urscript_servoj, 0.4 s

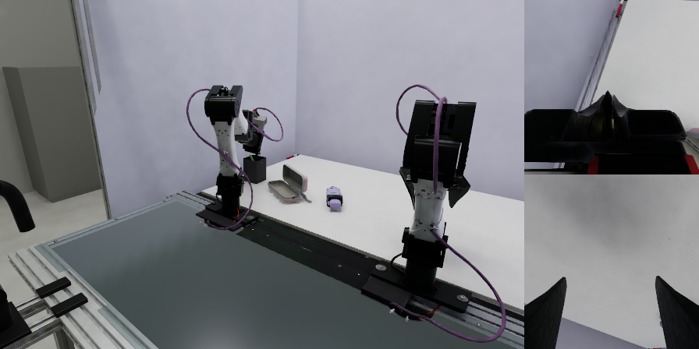R joints 8 59 49 -53 -9 -33, 214 -263 134, 40 21 -89, -66 74 -13, 93. L joints 30 77 32 22 12 12, 345 482 122, 88 29 -37, 27 -96 -11, 12. Camera -708 -440 511, 72 61 -34, 65 -76 0
servoj([0.1480, 1.0371, 0.8485, -0.9285, -0.1652, -0.5673]) # right
rq_move(0) # right
servoj([0.5282, 1.3372, 0.5610, 0.3866, 0.2038, 0.2060]) # left
rq_move(223) # left

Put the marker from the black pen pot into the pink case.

servoj([0.4809, 1.2515, 0.9840, -0.1661, 0.1353, 0.1420]) # left
rq_move(255) # left
